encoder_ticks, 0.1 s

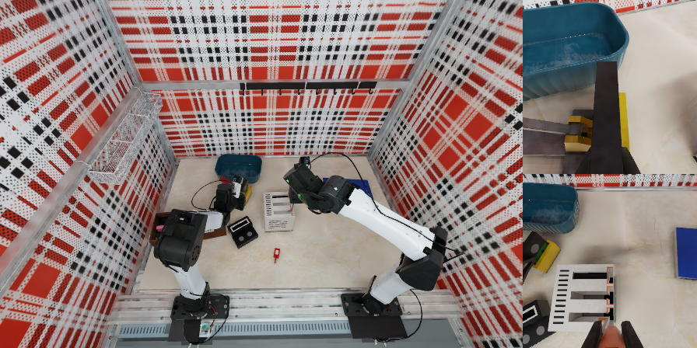R joints 52 92 98 -61 32 39, 312 -52 287, 71 7 -70, 7 -100 -3, 14. L joints -13 100 43 26 8 4, 440 176 84, 81 -31 -50, -36 -93 0, 15. Camera -138 87 896, 65 -1 -76, -1 -100 0
2637,3090,3160,1349,2410,2495,14,1900,3187,2541,2348,2134,2097,15

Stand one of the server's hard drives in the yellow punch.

2637,3090,3160,1349,2410,2495,0,1896,3214,2546,2380,2130,2096,0
